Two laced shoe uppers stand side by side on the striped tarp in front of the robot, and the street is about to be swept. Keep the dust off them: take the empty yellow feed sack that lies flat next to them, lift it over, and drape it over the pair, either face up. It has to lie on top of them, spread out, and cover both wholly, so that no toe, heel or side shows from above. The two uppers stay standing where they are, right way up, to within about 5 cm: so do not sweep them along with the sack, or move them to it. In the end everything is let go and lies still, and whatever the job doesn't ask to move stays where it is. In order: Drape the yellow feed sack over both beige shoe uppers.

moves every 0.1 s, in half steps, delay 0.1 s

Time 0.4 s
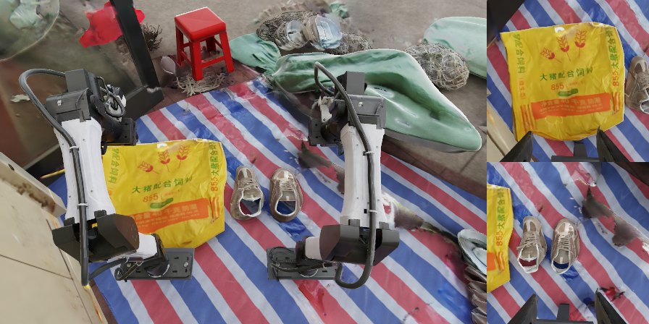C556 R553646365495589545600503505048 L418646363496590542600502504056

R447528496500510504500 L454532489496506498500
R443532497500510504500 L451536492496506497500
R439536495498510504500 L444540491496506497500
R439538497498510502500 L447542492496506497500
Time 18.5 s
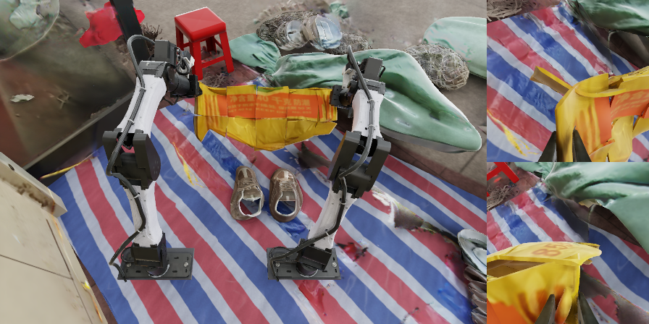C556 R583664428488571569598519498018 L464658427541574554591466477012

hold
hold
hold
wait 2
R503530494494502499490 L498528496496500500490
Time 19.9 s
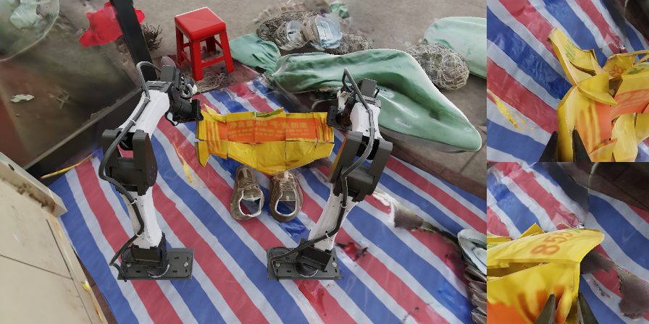C556 R583683415486581557598521495018 L463679413541583538591463484011

R507502429493500495490 L500484450502500498490
R505518421489500495490 L499496442500500498490
R505524405488500497490 L499506426496500497490
R505512427491500495490 L498496448
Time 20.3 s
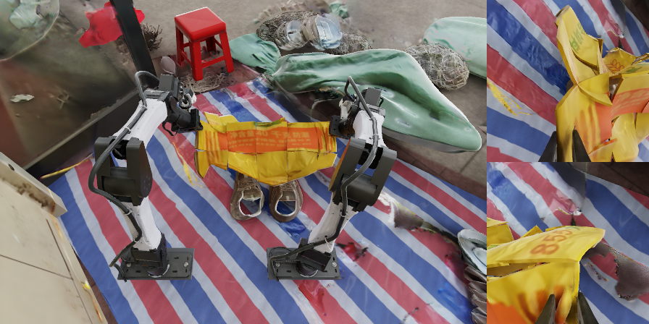C556 R584685403486584552598520493018 L464681401543584533590460486011

R503514429494500497490 L498502448500500498490
R501522423494500497490 L497512442500500500490
R503532411492500497490 L497520428496500498490
R502520433496498497490 L498508448
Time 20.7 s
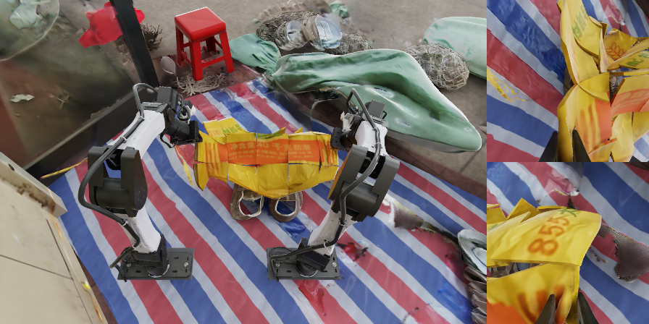C556 R584689393486586548597521491018 L464685392544585530590458487011

R502520437496496497490 L498514450500500498490
R502528431496496497490 L497522446500500498490
R502536419494496497490 L498532432498500498490
R502526437496496497490 L496520452
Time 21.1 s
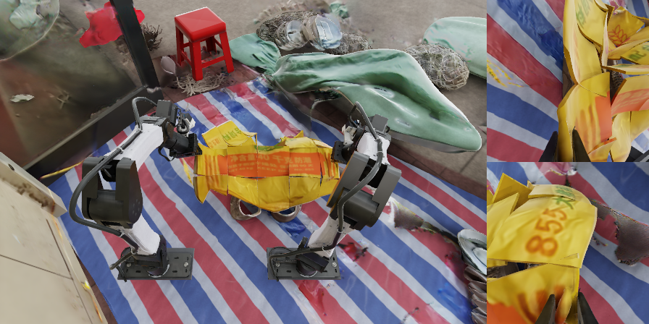C556 R585695382485588545597522490018 L464690382546585527589456488011

R501528443498496496490 L496524452500500498490
R501534439496496497490 L496530452500500496490
R501546425494496499490 L495542438497500494490
R500530448496494498490 L495526460
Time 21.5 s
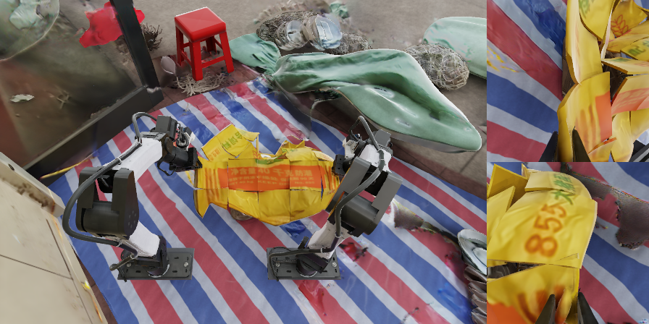C556 R585701372483589541597523489018 L464697372548584524588453490011

R498532452498494500490 L494526465501498494490
R498538452500494500490 L492534465503498494490
R497552438497496504490 L490546451499498492490
R496560448497494504490 L491558459497498490490
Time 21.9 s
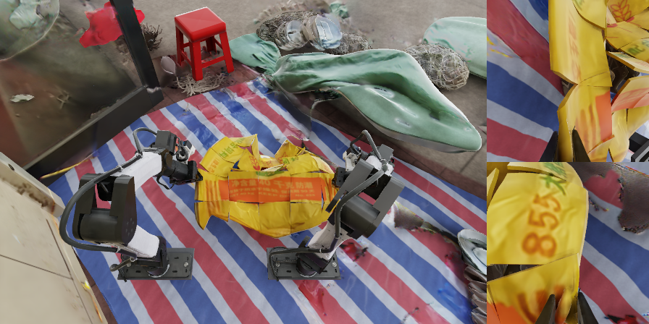C556 R586710362480590538596526488018 L464706363552583521585449491011

R495568462497494506490 L493564473499500488490
R493568473495494507490 L492558483499500490490
R489568477493496511490 L492564483495500491490
R490560485497496510490 L495556493499500490490
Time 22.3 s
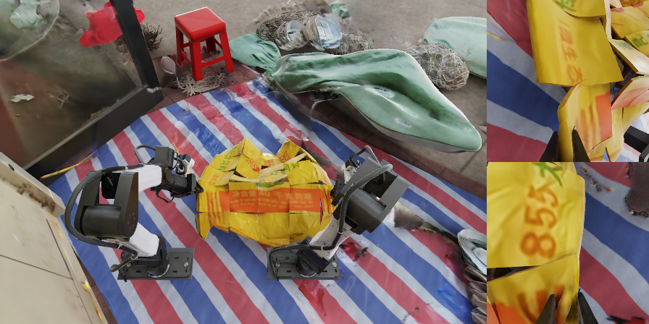C556 R586719358476590537595530489018 L464715359557580520582443493010

R489554489497496510490 L498552496499500490490
R489534489499496506490 L496532497499502494490
R485528492499496506490 L496526498499500494490
R485528492499498508490 L494522503
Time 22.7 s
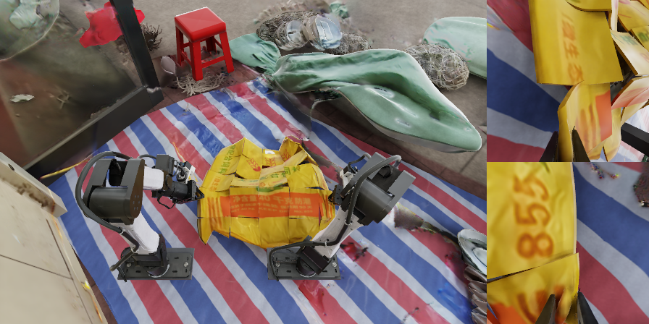C556 R586726357473589536594533489018 L465723358561577518579439494010

R483530492499498510490 L496526500502500496490
R483528492499498508490 L494522501
R483524494501498508490 L494520501502500496490
R481522494499498508490 L494520501
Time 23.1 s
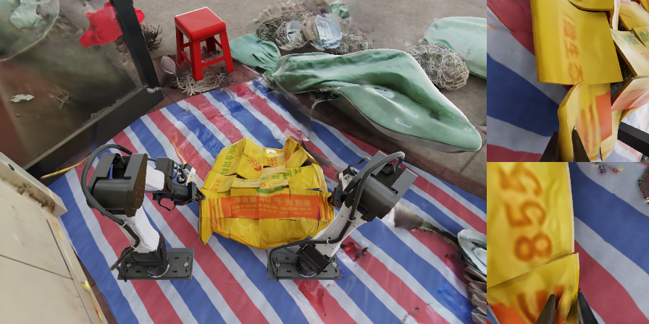C556 R586730357471589536593535489018 L465727358563575519577437493010

R479524490499498508490 L494522499
R481524490497498508490 L492522499500500498490
R478520489497498508490 L492520497
R480516488497500506490 L490514497
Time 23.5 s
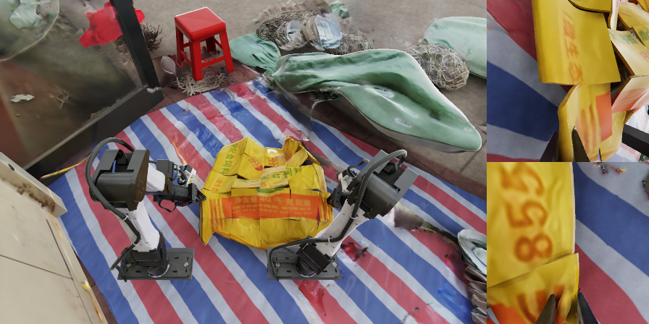C556 R586732358468587537592537490018 L466729358566573519575434493010

R482510488497500504490 L490510497
R482510486495500505490 L490508497
R482510486495500505490 L490510497
R482510486495500505490 L490510497
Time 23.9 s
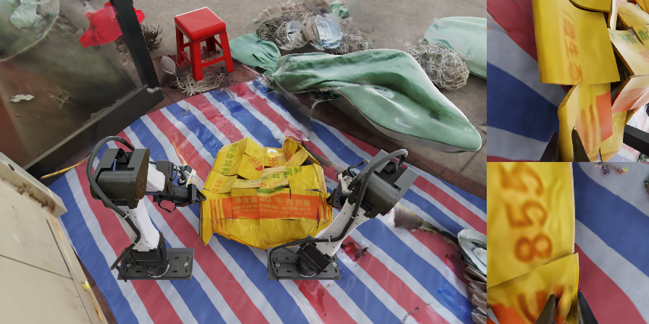C556 R586732358468587538592538491018 L466729358567572519574433492010

R484510488495500505490 L490508497
R487508492 L492508499
R489506493 L494506499
R494502497 L494506499
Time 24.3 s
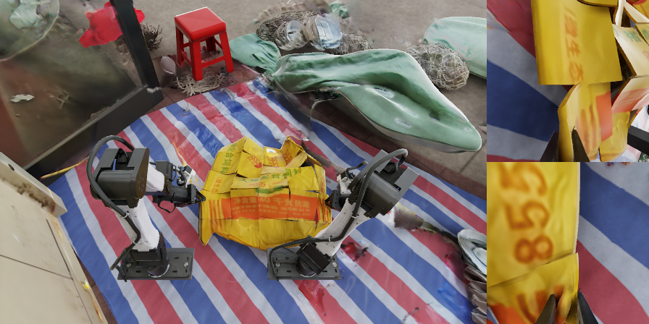C556 R585733357467587536592539490018 L465730358566572519575434492010

R496502498 L496504500
L496504500
L496502500
hold
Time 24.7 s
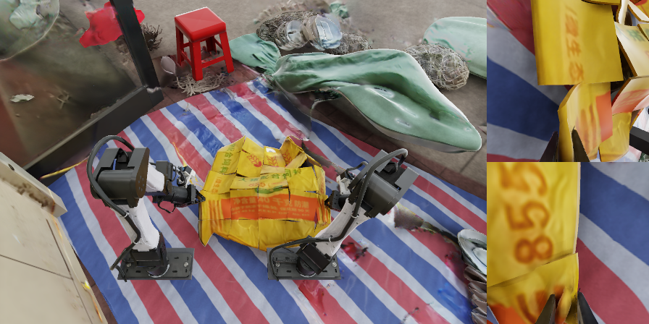C556 R584734356467587536591539490018 L465730358566573519575434492010

hold
hold
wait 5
R500500500500500500534 L500500500500498502540
R500498500500500500534 L500500500500498502540
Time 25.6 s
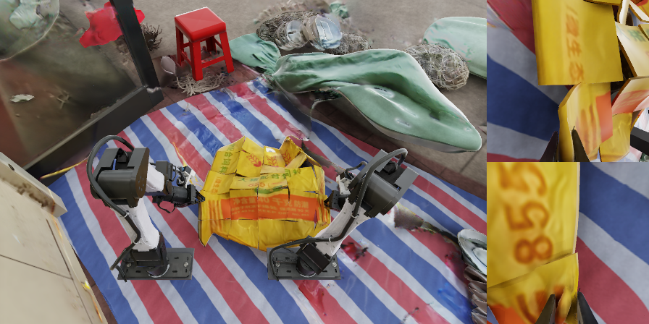C556 R584734356467588535592539490021 L464731358564574519576436493016

R498498502500500500524 L508494501500500496527
R495494507 L523482503502506486500
R495494507504500503500 L527478503504506483500
R495494507504500503500 L527478505504506483500
